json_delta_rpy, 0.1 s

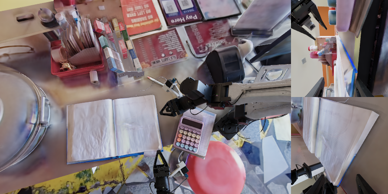R 220 -151 225, 30 68 -67, -5 -69 -72, 54. L 97 -18 166, 84 -53 -10, -9 5 -100, 51. Camera 154 4 910, 24 -18 -95, -62 -79 -1

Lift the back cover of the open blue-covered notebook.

{"right": {"position": {"x": -6.0, "y": 3.4, "z": -1.2}, "rotation": {"roll": 1.1, "pitch": 1.5, "yaw": -1.6}, "grip": 0.58}, "left": {"position": {"x": 0.2, "y": 0.2, "z": 3.0}, "rotation": {"roll": -0.7, "pitch": 0.3, "yaw": 0.2}, "grip": 0.53}}
